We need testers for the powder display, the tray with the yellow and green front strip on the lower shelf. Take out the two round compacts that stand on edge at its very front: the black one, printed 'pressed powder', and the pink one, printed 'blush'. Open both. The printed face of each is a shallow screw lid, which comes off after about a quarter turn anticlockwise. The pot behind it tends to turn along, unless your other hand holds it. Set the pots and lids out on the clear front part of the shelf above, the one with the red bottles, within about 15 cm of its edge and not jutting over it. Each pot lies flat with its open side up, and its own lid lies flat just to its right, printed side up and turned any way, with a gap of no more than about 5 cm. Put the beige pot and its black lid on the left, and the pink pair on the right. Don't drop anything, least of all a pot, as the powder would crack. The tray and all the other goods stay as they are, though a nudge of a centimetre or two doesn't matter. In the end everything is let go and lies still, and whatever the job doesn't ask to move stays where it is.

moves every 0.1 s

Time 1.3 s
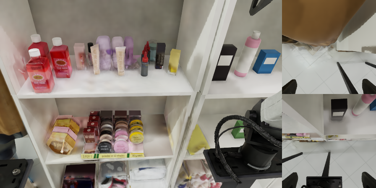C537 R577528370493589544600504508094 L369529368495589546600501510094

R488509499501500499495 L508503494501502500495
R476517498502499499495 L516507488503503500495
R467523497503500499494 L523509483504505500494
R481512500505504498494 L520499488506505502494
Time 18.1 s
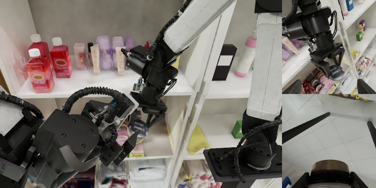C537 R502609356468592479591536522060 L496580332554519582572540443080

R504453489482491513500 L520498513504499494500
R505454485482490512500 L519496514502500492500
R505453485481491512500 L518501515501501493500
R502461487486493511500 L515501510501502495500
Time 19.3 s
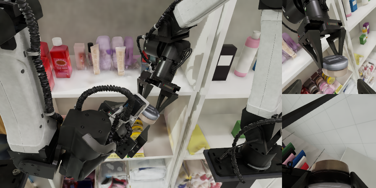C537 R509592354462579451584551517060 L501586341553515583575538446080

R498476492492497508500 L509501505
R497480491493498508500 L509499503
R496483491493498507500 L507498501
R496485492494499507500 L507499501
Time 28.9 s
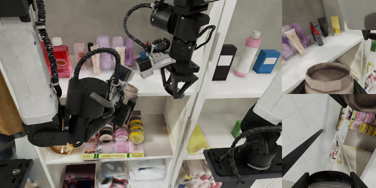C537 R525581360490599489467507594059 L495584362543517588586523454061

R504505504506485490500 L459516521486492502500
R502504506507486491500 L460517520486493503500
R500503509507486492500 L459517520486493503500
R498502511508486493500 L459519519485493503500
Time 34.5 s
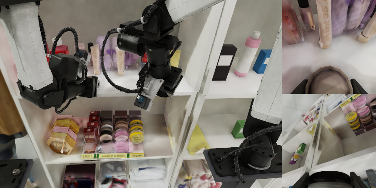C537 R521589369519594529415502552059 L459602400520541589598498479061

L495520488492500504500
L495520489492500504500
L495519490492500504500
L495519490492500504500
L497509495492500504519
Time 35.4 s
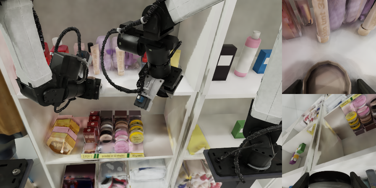C537 R521589369519594529415502552059 L459604398519547586598500478079

L495480482
L492474472
L493468471503498499500
R487502506 L495463478505498497500
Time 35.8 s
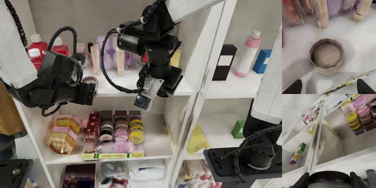C537 R521590369520594529415502552059 L457602386520554582597503475079

R473505512499499500500 L495461484505497495500
R460505519500498501500 L495462486505498495500
R465498517502498504500 L496469493505497495500
R465496517502498504500 L495472489503499495500
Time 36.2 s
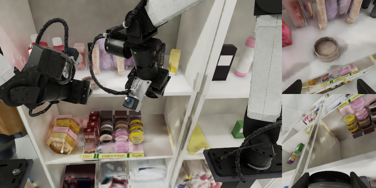C537 R514593372522594528414505551059 L455595379522553582596502474079

R461497519502498504500 L495472485501500495500
R453501523501497504500 L496465479501502494500
R466500516501497503500 L500470487502502494500
R468500515501497502500 L499477483499503495500
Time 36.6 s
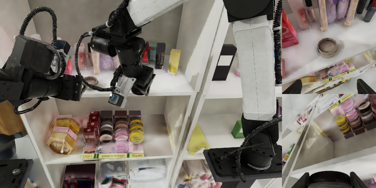C537 R503595378520594529413504549059 L453588374524552582596500472079

R464499516500497502500 L498482478496504496500
R455500521501497503500 L499473473497505495500
R468500515500498502500 L501475482499504494500
R472501516500498501500 L500477481498504495500
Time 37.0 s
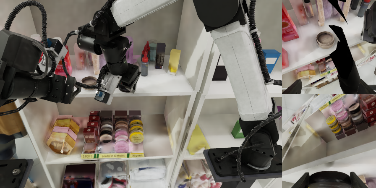C537 R492597383518594530412502547059 L451585365527556578595498468079

R471501520499497500500 L500473479498505495500
R464503527500497501500 L501464476499506493500
R476502520 L505460486502504491500
R489503519 L503463485500504492500
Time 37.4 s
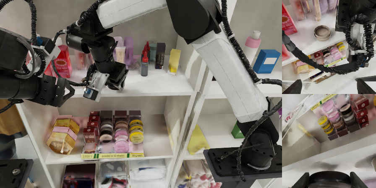C537 R482599389517594530410502545059 L449581358531559574593496463079

R497502520 L502467483499504493500
R495503525 L502463482501504492500
R496504525 L504460485503503490500
R497503520 L503464488503502491500
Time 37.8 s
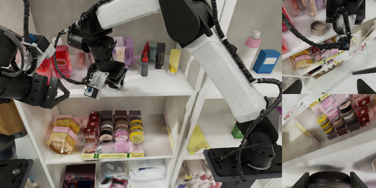C537 R482601394518594530410503544059 L449578352535562570591494459079

R497504513 L502470494503500492500
R497504509 L503471500504499492500
R496506508 L505470504506499491500
R496506508 L506468506507499490500
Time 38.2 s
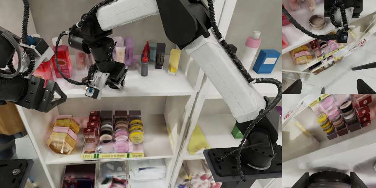C537 R482603395519594529410504544059 L448579349535566567591495459079

R496508508 L507467506508499489500
R496509508501500503500 L507467507508499489500
R495510508501500503500 L506471506507499491500
R496510508501500503500 L505481505505500494500
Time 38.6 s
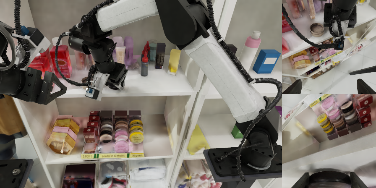C537 R482603395519594529410505544059 L449573350538560570591491459079

R496510508501500503500 L504490503503500496500
R496510508501500503500 L503494503502500497500
R496510508501500503500 L503495502502500497500
R496510508501500503500 L502497501
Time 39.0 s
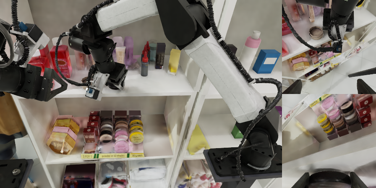C537 R482603395519594529410505544059 L450571350539558571590489459079

R496510508501500503500 L501498501
R496510508501500503500
R496510508501500503500
R496510508501500503500 L500502500
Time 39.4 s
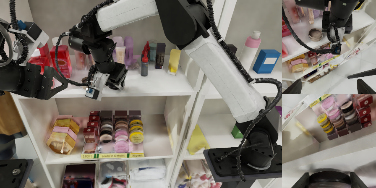C537 R482603395519594529410505544059 L450570351540557572590488458079

R496510508501500503500 L499502500
R496510508501500503500 L499502500
R496510508501500503500 L499502500
R496510508501500503500 L499502500
R496510508501500503500 L499502500
R496510508501500503500 L500502500
R496510508501500503500 L499502500
R496510508501500503500 L499502500
R496510508501500503500 L500502499
R496510508501500503500 L500502499
R496510508501500503500 L500502499
R496510508501500503500 L499502500
R496511508501500503500 L500502499
R495510508501500503500 L500502499
R495510508501500503500 L499502500
R496510508501500503500 L500502500
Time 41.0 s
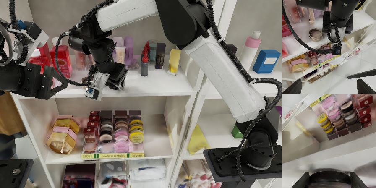C537 R482603395519594529410505543059 L450570351540557572590488459079

R498505504501500503515 L500502500
R500499501501501503515 L500502499
R499490501502501505509 L500502500
R497482503503501507500 L500502500
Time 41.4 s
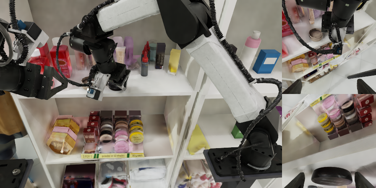C537 R483603395520593530410505543073 L450570351540557572590488459079

R498473503504501508500 L500502499
R496465505504501509500
R493462504505501510500
R492462503505500511500
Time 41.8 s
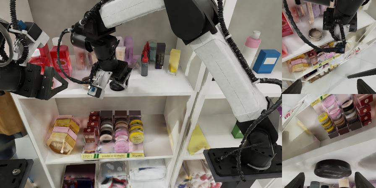C537 R484599394518593531410503543074 L450570351540557572590488458079

R494468493503498508500
R495474485502497506500
R494479473502497506500
R495481464502498506500
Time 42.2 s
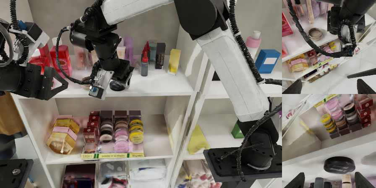C537 R486597387518593531408505540074 L450570351540557572590488458079

R493481475503500508500
R490482478505508514500
R490486478506515519500
R491489480507520522500
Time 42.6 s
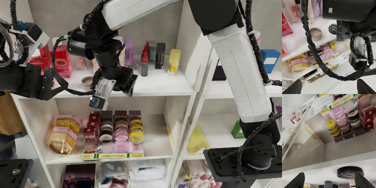C537 R489597376518593531410504543074 L450571351540557571590488458079

R485489485508523526500
R481489493509525528500
R480490497508526529500
R479490497508526530500
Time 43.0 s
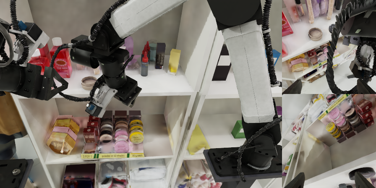C537 R490599370512594533420489560074 L450571351540557572590488459079

R479490496508526530500
R478490496508526530500
R477490497508526530500
R477491499509527531500
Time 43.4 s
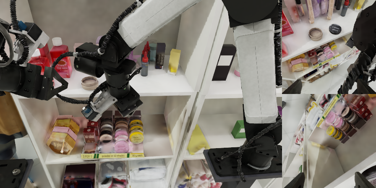C537 R491602366506593535435477572074 L450571351540557572590488459079

R478491501509527530500
R478492503510527530500
R477492506511527531500
R478494508511527531500
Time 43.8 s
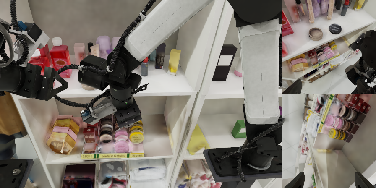C537 R492608361500592539459464584074 L450571351540557572590489459079

R477495510511527531500
R475497512511528532500
R474500512511528532500
R476505513511528531500
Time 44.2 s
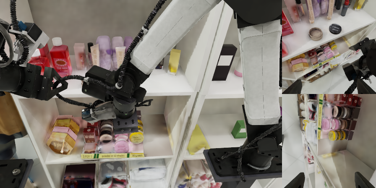C537 R491612361493588546486453587074 L450571351540557572590489459079

R478512513511527529500
R480519514510527528500
R481520515510527528500
R479520517510528529500
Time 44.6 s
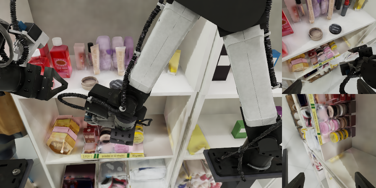C537 R491623361492584553513448585074 L450571351540557572590489459079

R478520519511528530500
R479522519511527530500
R480523520511527530500
R480523520511527531500
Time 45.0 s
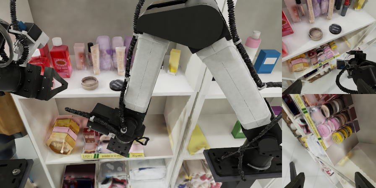C537 R491634363492581559535447577074 L450571351540557572590488459079

R478523520511527531500
R474521521511527532500
R470519521512527533500
R471519522512527533500
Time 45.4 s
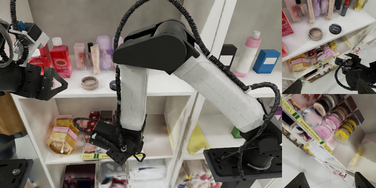C537 R491648366495575565562451561074 L450571351540557572590489459079

R474520521512527532500
R478523521512527531500
R480524521512527530500
R481525523511525528500
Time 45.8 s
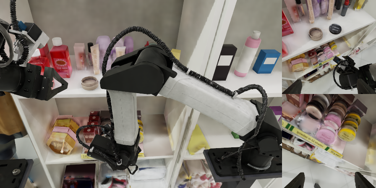C537 R489659369497571570580460545074 L450571351540557572590489459079

R483525526511523526500
R484520527510520523500
R486515528509516519500
R488508530509512515500
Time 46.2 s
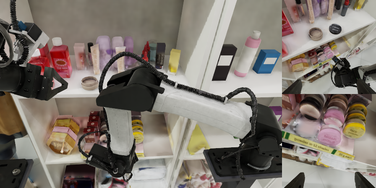C537 R487672373499568573591470529074 L450571351540557572590489459079

R488504529508509513500
R488502526508507511500
R488500523508505510500
R488499521507504510500
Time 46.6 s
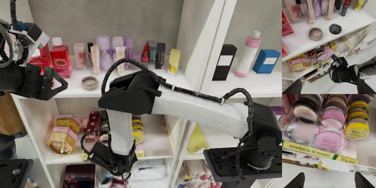C537 R487675377500567574593473525074 L450571351540557572590489459079

R489498521507504509500
R488498520507503508500
R487498520507503508500
R488498519507503507500
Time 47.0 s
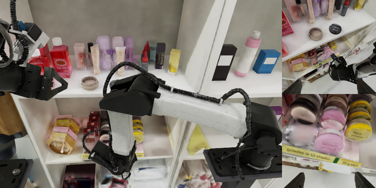C537 R487677379499567575594474524074 L450571351540557572590489459079

R489496517506503507500
R490493516506503507500
R490492514506502507500
R489492513506502507500
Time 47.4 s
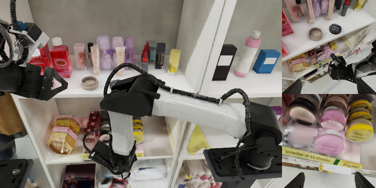C537 R487678380500566575594474523074 L450571351540557572590489459079

R490492513506502507500
R490492513506502507500
R491493512506502506500
R493494509505502504500
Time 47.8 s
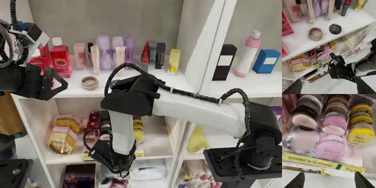C537 R485677383497564577595478522074 L450571351540557572590489459079

R496495505503501502500
R499497502
hold
hold
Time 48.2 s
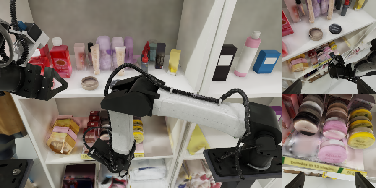C537 R484676384497562578595479521074 L450571351540557572590489459079

hold
hold
R504506507500500501506
R506512514500500503506
R506512513
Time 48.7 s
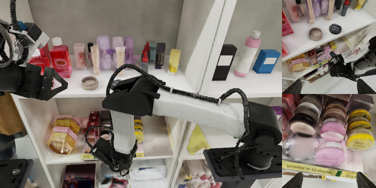C537 R486678386498561579596479519079 L450571351540557572590489459079

R501514513500501503500
R492511511500501505500
R488510512500501506500
R491508509500500505500
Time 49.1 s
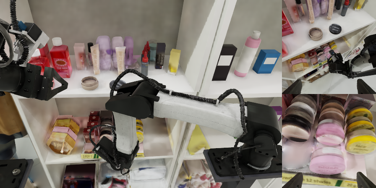C537 R486681390498560580597481516079 L450571351540557572590489459079

R496509508499501503500
R497509506499500503500
R496508505499500503500
R496508505499500503500
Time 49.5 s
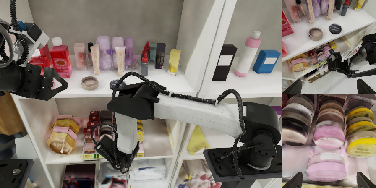C537 R486683393499559581598483514079 L450571351540557572590489459079

R495508506499500503500
R495507504499500503500
R495505502
R496504499
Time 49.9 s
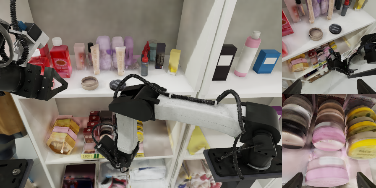C537 R486684395499559581598484513079 L450571351540557572590489459079

R496503499
R496503499
R496503498
R496503499
R496502499
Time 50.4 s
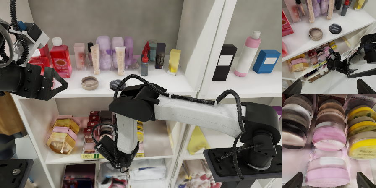C537 R486685395499559581598484513079 L450571351540557572590489459079

R497502498
R497501499
R498501499
hold
